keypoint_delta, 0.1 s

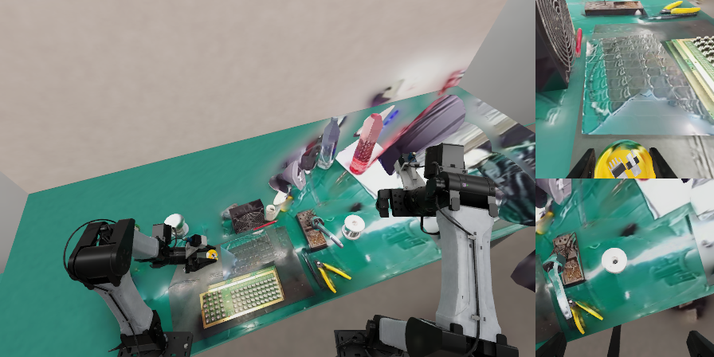R 324 559 376, 0 87 48, 100 0 1, 95. L -217 856 377, 89 41 20, 21 1 -98, 44. Camera 876, -2 76 65, 100 2 0

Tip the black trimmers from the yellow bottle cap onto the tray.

L500502499500496506503497492
